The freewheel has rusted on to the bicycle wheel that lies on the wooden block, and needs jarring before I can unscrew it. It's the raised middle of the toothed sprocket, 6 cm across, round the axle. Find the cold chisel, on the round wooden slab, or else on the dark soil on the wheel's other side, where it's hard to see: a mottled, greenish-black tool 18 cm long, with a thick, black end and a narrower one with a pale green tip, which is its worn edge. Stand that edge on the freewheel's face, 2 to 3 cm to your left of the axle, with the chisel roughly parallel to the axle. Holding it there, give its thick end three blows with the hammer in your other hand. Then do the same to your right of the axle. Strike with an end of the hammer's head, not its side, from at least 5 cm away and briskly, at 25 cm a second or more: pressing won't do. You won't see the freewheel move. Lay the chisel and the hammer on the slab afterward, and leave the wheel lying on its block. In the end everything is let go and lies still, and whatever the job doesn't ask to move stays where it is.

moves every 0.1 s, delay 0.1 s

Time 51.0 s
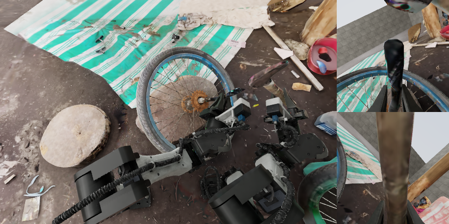C564 R585615325496479598553417484029 L543618325537493593585543469021

R497495499501498506490 L500506501
R494498499500489537490 L499505501
R494498499499484558490 L499505501
R495498499499481572490 L499505501
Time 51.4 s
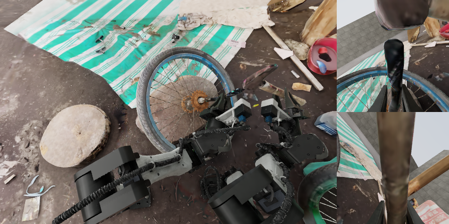C564 R586614325499478597567427484028 L543618325538494592584544469021

R495498499499479579490 L499505501
R494498500500489536490 L499504501
R494497500500499490490 L499504501
R495497500501508452490 L499504501
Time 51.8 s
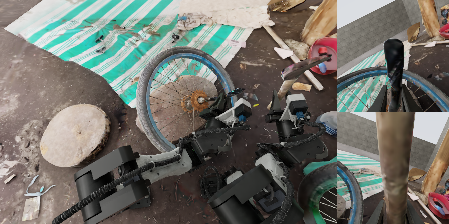C564 R586614325499478598594467494028 L543618325538494592584544469021

R496497499501513431490 L499504501
R495496499501515421490 L499504501
R495496499501516416490 L499504501
R495496499501506461490 L499504501
